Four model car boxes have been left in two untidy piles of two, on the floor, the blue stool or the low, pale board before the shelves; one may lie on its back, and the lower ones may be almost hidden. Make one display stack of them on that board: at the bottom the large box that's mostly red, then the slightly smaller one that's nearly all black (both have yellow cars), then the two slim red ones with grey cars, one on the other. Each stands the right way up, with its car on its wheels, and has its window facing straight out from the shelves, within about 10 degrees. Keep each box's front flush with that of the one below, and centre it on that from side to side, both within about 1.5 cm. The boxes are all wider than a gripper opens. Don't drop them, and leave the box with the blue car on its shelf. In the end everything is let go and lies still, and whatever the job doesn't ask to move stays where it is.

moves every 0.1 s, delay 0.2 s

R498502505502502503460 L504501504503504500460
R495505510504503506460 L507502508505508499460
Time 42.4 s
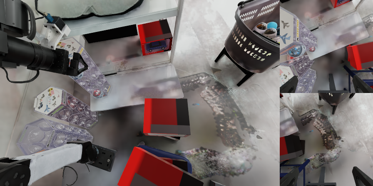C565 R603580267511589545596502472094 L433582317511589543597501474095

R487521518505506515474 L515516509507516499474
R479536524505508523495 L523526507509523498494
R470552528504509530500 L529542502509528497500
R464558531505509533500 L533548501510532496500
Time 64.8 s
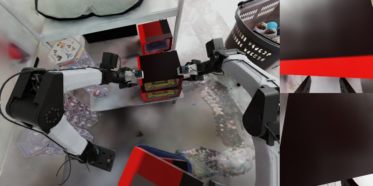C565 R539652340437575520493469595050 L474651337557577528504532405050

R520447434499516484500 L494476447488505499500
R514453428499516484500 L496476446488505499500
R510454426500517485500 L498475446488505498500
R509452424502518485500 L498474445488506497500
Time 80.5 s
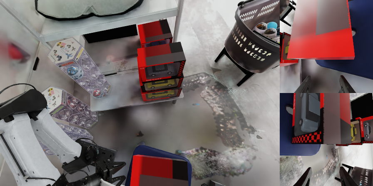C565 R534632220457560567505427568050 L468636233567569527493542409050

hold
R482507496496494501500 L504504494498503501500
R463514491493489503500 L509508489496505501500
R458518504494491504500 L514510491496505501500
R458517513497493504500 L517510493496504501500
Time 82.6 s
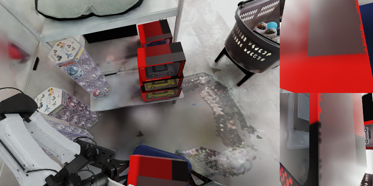C565 R523632230458560568506427568050 L474633234566570527492542410050

R454458485492495528500 L529461479486498481500
R454458485492495528500 L529461479486498481500
R454458485491495528500 L528461479486498481500
R454458485491495528500 L529461479486498481500
R451452484492493528500 L528460482487497481500
R448447483492491529500 L527458485489497482500
R446435485494484529500 L528450489489496482500
R445425488495478529500 L529443491489496482500
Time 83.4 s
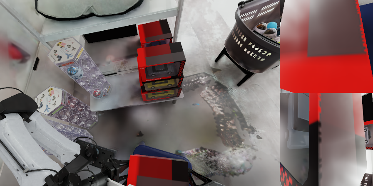C565 R523632230458560568505427568050 L474633234566570527491543410050

R447413496497473532500 L534434495488495481500
R447403501500470534500 L537430498488495480500
R449401505503468533500 L539429500488496479500
R449399506507466533500 L540430501489497478500
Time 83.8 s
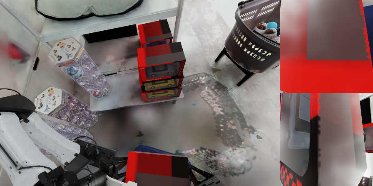C565 R524625235454560565503427568050 L474627238563571530495543410050

R448404508509465530500 L543430501489500478500
R448409509511464528500 L546428501490502477500
R452411512512465526500 L550421502490505474500
R455413514512465524500 L555416503490508471500
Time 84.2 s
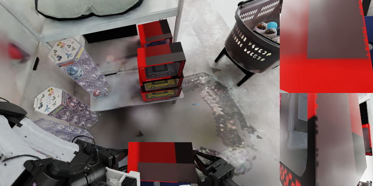C565 R527615246449560562500428569050 L477617245562571534501542409050

R458414517512467523500 L560413508492511470500
R461417519512468522500 L565413511495514470500
R462419519511469521500 L566411514497517469500
R463422519511469520500 L567409517500519468500
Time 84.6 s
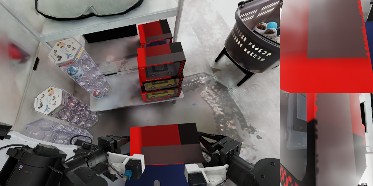C565 R530606258448560561497428569050 L480607255560572536505542409050

R461424521510470520500 L564409522502521468500
R459426522510470520500 L562408526505523468500
R457429526509470519500 L559410532507524469500
R455430529509471519500 L556414536508525471500
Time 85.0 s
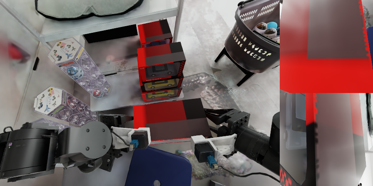C565 R534598273448561560497428570050 L484598269558573537507541409050

R452434533508471519500 L552418542509524472500
R449438534507471519500 L548423545509524473500
R445443535506470519500 L544428546509524474500
R441447534505469519500 L542432547510524475500
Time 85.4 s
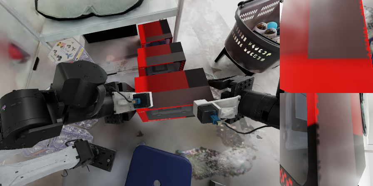C565 R536588292449560561497428569050 L486589288558573537507540409050

R439451532504469519500 L540438547510523476500
R436454530504469520500 L539442546510523477500
R434459525503469520500 L539447543510523477500
R433464522503470520500 L540451541510522477500
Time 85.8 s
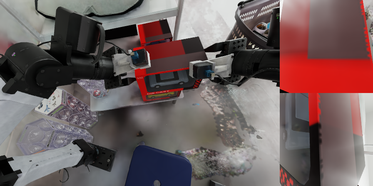C565 R535582314448560561496427569050 L486584309558573537509540409050

R432470517502470519500 L540456536510522478500
R431472514502470519500 L541458534510522478500
R430475510504470519500 L543460531511522477500
R429478507505470519500 L544462528513522477500
